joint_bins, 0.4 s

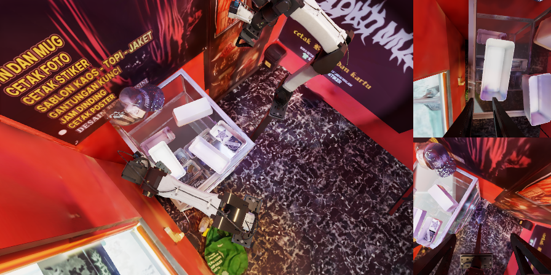R joints -12 76 98 -83 -5 -10, 276 -351 319, 50 -1 -87, 0 -100 1, 92. L joints -2 110 97 -62 13 22, 422 254 142, 24 -23 -94, -46 -88 10, 32. Camera 196 300 1022, 9 -27 -96, -94 -33 0

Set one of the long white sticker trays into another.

128 128 128 128 128 128 255 124 155 142 132 132 136 90
